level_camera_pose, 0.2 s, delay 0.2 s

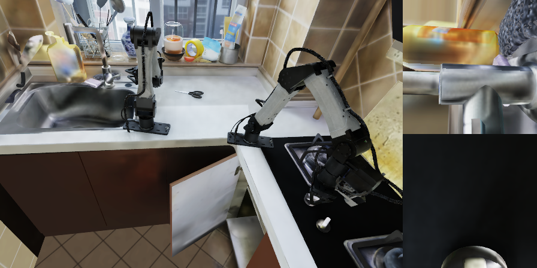R 432 625 438, -1 100 2, -44 1 -90, 46. L -335 570 1104, -92 12 38, 16 99 6, 31. Camera 663, 5 65 75, 100 -8 0
R608656360499600502456501410046 L416643526408512538516599506031

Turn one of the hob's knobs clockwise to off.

R608656360499600502456501410045 L418641523407511536515599508031
